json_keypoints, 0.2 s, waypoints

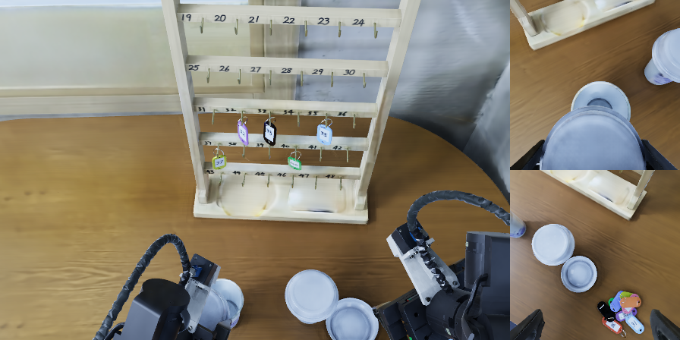R 261 -192 184, 49 28 -83, 50 -87 0, 93. L 260 91 110, 59 -32 -74, -47 -88 0, 81. Camera -2 -2 947, 51 2 -86, 1 -100 -2
{"right": {"points": [202.7, -225.3, 283.5, 232.9, -142.5, 184.4, 289.0, -240.5, 184.0]}, "left": {"points": [189.3, 129.1, 199.0, 236.7, 46.6, 110.2, 284.3, 135.2, 110.2]}}

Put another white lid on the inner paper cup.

{"right": {"points": [202.6, -225.4, 283.5, 232.8, -142.5, 184.4, 289.1, -240.7, 184.0]}, "left": {"points": [199.3, 121.7, 189.4, 249.2, 39.8, 103.1, 294.8, 122.9, 102.6]}}
